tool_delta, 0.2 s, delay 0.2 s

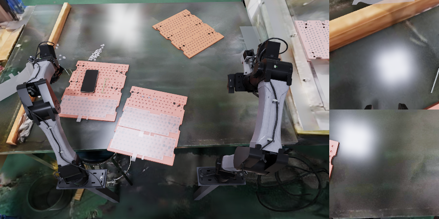R 302 626 475, 0 88 47, 100 0 1, 92. L -595 836 693, -50 79 36, 45 -11 88, 25. Camera 932, 1 86 51, 100 -1 0

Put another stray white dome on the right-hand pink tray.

L511456518514501486500
